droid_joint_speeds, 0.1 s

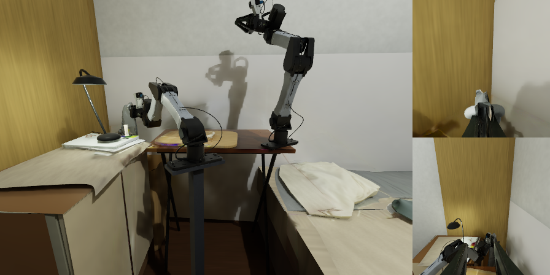R joints -21 70 91 26 -77 47, 255 -150 593, 49 86 17, 87 -49 0, 34. L joints 3 150 98 69 -22 6, 661 335 158, 86 43 27, 44 -90 2, 9. Camera -584 529 262, 84 -49 -24, -51 -86 0

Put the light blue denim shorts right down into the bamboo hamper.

[0.00, 0.00, 0.00, 0.00, 0.00, 0.00, 0.62, -0.01, 0.01, 0.01, -0.01, -0.04, 0.01, 1.00]
